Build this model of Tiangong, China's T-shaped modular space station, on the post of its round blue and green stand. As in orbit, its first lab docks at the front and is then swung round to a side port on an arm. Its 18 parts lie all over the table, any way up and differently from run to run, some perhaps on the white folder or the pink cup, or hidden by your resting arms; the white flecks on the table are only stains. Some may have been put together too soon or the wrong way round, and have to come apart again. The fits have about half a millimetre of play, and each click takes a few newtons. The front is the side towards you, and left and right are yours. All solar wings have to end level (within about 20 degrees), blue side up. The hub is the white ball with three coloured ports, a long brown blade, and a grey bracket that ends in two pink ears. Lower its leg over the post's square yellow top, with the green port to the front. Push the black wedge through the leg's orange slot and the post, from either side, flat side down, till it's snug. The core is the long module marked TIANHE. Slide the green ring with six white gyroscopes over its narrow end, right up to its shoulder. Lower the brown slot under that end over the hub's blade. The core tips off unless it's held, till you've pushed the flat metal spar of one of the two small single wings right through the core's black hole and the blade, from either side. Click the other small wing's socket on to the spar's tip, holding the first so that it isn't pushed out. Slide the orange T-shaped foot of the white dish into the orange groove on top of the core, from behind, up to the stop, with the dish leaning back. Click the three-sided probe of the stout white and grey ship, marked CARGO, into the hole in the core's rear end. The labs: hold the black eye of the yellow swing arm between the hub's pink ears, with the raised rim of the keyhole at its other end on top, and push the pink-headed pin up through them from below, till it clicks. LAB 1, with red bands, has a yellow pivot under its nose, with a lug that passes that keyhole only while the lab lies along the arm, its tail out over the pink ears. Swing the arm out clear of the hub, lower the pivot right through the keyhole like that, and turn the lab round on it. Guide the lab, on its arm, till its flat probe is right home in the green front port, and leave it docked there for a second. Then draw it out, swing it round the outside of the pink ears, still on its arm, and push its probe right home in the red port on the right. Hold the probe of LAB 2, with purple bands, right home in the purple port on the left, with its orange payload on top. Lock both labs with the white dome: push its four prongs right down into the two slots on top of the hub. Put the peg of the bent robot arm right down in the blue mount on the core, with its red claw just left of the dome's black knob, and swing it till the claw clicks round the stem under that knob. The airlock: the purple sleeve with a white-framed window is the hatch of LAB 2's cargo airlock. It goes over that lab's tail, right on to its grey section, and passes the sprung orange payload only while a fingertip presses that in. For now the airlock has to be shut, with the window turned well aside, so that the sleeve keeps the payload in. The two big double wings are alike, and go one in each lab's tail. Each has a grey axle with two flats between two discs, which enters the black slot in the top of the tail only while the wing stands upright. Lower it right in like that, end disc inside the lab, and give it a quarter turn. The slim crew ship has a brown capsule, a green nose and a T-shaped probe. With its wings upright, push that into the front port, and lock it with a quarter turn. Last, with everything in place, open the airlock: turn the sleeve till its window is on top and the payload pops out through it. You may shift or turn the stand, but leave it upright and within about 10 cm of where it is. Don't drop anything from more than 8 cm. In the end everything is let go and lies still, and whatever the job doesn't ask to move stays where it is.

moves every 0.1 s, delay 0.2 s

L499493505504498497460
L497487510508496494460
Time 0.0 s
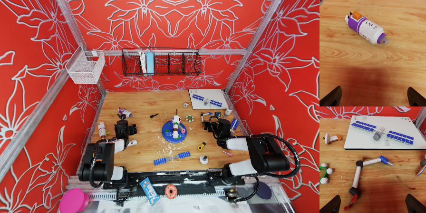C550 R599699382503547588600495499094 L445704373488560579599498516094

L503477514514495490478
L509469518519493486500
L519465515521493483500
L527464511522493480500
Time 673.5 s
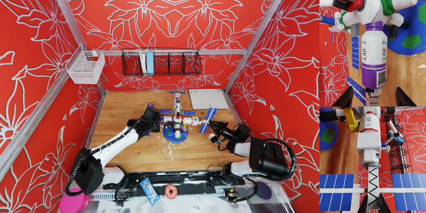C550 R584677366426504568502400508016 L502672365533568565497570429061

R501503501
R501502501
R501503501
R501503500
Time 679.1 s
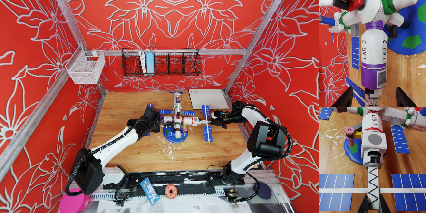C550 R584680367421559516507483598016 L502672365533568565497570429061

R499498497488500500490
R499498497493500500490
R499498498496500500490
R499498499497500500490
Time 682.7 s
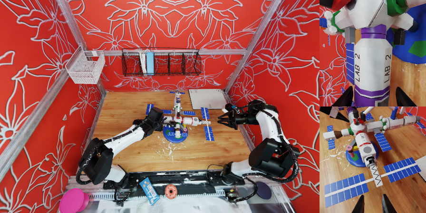C550 R591661359427558535542498591027 L507679371533566568498572431061

R502483506504511505500 L498504504
R502486506503510505500 L499502502
R501487505504510505500
R501485503505509504500
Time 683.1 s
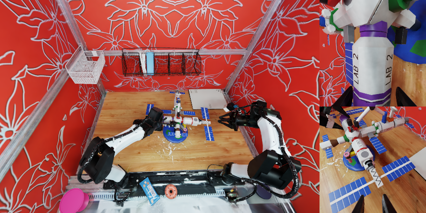C550 R591658357430556544553500585027 L506680372532566568497572431061

R501484504505509504500
R502485505505508504500
R502489506504506503500
R502491507504504502500
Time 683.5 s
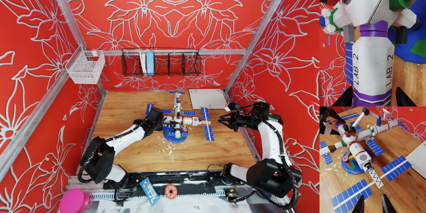C550 R591655356433554551561501579027 L506680373532566568497573431061

R503493507504502501500
R503494507505501501500
R502495506505500500500
R502495506505500500500
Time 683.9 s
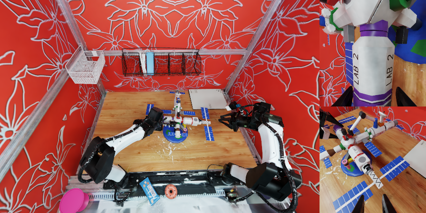C550 R591654356434553553564503577027 L506680373532566568497573431061

R502494505504500500500
R501495503503500501500
R500496502
R500497501
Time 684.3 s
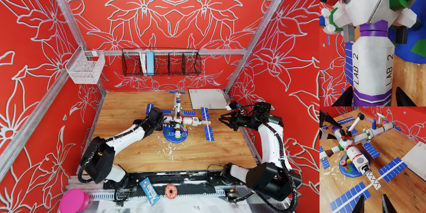C550 R591653358434552555564501577027 L506680373532566568497573431061

hold
hold
hold
hold
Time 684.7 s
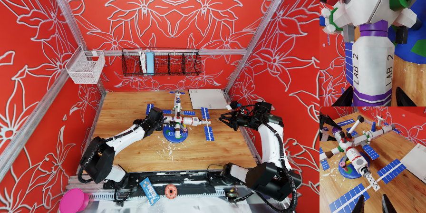C550 R591653358434550555564500577027 L506680373532566568497573431061

L501499499500500501500
L502498499500499502500
L502498499500499502460
L501498499500499502460
L502497498499500501460
L503497498499501500460
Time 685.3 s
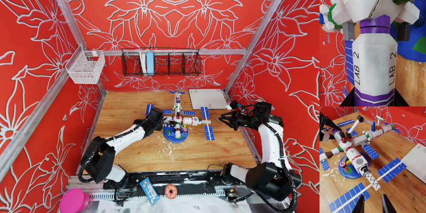C550 R591653358434550555564500577027 L505681373529566569497573432047

L503497498499501500460
L503498498495501500490
L502499498491501500490
L501500498487501500490
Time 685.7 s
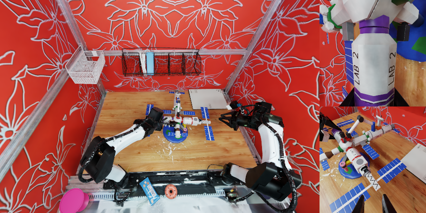C550 R591653358434550555564500577027 L505680373529567569496573431047

L501501497483501500490
L502501496480502499490
L502501495478502499490
L502502495477502499490
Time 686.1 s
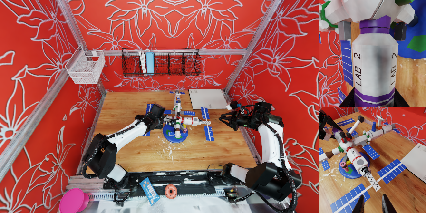C550 R591653358434550555564501577027 L506680373526575561494564423047

L502502495476502499490
L502501495476501499490
L502501494475501498490
L502501495476501498490
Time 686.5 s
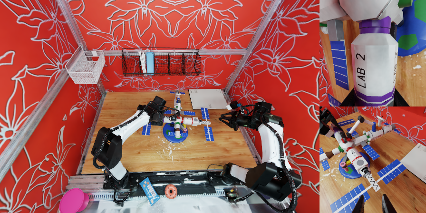C550 R591653358434550555564500577027 L506680373525587542492545411047

L502501495477501498490
L502500495478501498490
L502500496479501498490
L502500496482501498490
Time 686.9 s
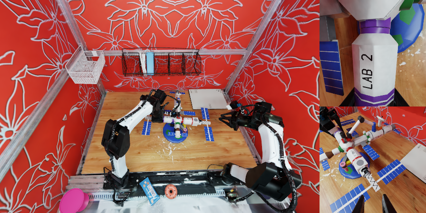C550 R591653358434550555564500577027 L506680372523595520491523403047

L502500497484501498490
L502500498489501497490
L503500498493501496490
L503500499496501496490
